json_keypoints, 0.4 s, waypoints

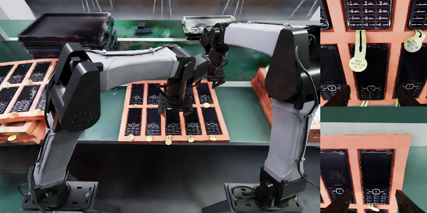R 415 -190 67, 7 2 -100, 2 -100 -2, 71. L 266 -49 63, 2 -3 -100, 2 -100 3, 70. Camera -64 0 537, 61 1 -79, 1 -100 0
{"right": {"points": [407.3, -192.8, 186.3, 414.4, -144.8, 67.5, 416.3, -235.6, 65.6]}, "left": {"points": [263.9, -45.1, 183.2, 267.4, -94.0, 64.7, 265.5, -3.7, 61.9]}}

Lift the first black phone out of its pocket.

{"right": {"points": [413.5, -193.1, 161.8, 413.6, -147.0, 42.1, 415.5, -238.0, 41.6]}, "left": {"points": [264.4, -46.4, 164.5, 264.8, -91.3, 44.3, 263.0, -0.1, 44.8]}}
